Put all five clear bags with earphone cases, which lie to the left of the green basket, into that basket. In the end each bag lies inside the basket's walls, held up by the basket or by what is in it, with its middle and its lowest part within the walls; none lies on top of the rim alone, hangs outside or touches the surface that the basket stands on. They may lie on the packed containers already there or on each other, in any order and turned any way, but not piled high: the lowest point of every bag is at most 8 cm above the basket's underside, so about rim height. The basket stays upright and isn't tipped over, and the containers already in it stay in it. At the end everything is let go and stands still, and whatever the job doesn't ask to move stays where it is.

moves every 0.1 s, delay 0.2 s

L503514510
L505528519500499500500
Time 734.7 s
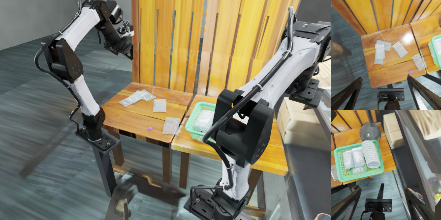C535 R593585379530587540580501440092 L451585485528587540581502441092

L508547531500497500500
L508557538499496500500
L509566541498495501500
L509570542497494501500
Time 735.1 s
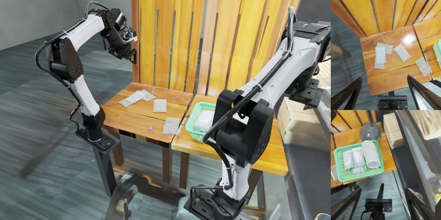C535 R593585379530587540580501440092 L455598495528586543581502442092

L508570542497494501500
L507570543498493501500
L506567538498493501500
L504565532497494501500
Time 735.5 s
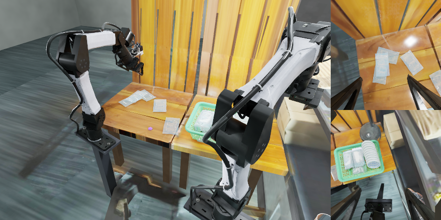C535 R593585379530587540580501440092 L459619508527586543583502445092

L501557522498495501500
L499551516499496501500
L497540507499497501500
L496532502
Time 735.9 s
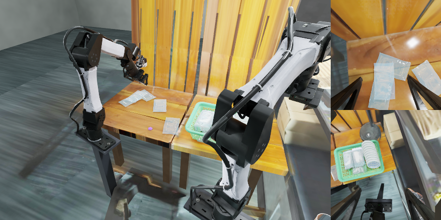C535 R593585379530587540580501440092 L462640519525586544586502449092

L496518500
L497509501
L497503503
L497503503
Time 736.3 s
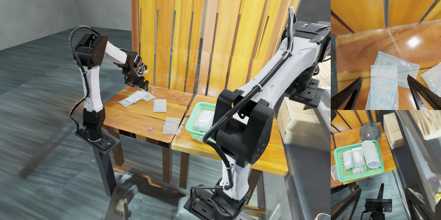C535 R593585379530587540580501440092 L461649519523587543586502450092

L497503503
L498503503
L497503503
L497503503
L497503503
L497503503
L497503503
L498502502
L499502501
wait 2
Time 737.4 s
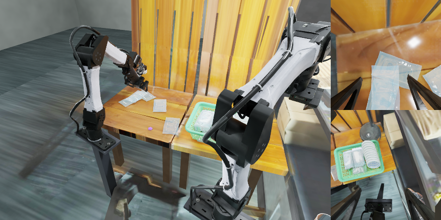C535 R593585379530587540580501440092 L461649520523587544587502450092

L500503501
L500506502499499500500
L499508502
L499508501498500500500
L499507501
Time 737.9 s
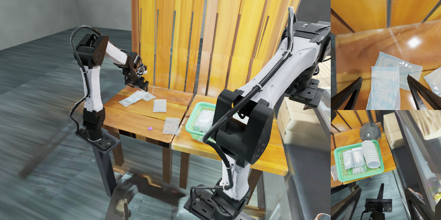C535 R593585379530587540580501440092 L461651520523587543587502451092

L500507500498500500500
L501508498
L500509498497500501500
L500508497
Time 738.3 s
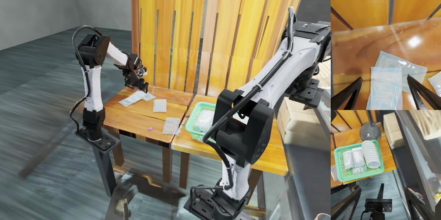C535 R593585379530587540580501440092 L460653521522588542587502451092

L501508498497500501500
L501507497
L501507498497501501500
L501507497
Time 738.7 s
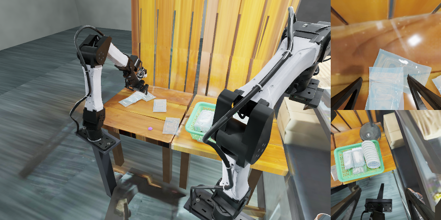C535 R593585379530587540580501440092 L460656520521589540587501451092

L501508497497501501500
L501510497497501501500
L500500500500500500500
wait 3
L500501500500500500460
L500501500500500500460
